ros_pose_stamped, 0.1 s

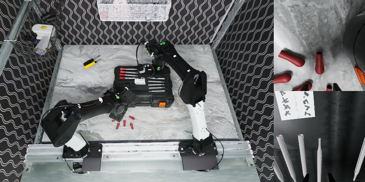R 408 -102 118, 4 -2 -100, 100 -7 5, 21. L 193 115 53, 18 2 -98, 88 -46 16, 28. Camera -148 40 944, 48 -2 -88, -2 -100 2
right_pose: {position: {x: 0.4082, y: -0.1017, z: 0.1183}, orientation: {x: 0.731, y: 0.682, z: 0.010, w: 0.022}}
right_gripper: {position: 0.0209}
left_pose: {position: {x: 0.1934, y: 0.1149, z: 0.0533}, orientation: {x: 0.849, y: 0.520, z: 0.083, w: 0.041}}
left_gripper: {position: 0.0275}

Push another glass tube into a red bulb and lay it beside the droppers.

right_pose: {position: {x: 0.4091, y: -0.1023, z: 0.1060}, orientation: {x: 0.731, y: 0.682, z: 0.018, w: 0.025}}
right_gripper: {position: 0.0217}
left_pose: {position: {x: 0.1963, y: 0.1110, z: 0.0352}, orientation: {x: 0.847, y: 0.524, z: 0.081, w: 0.046}}
left_gripper: {position: 0.0276}
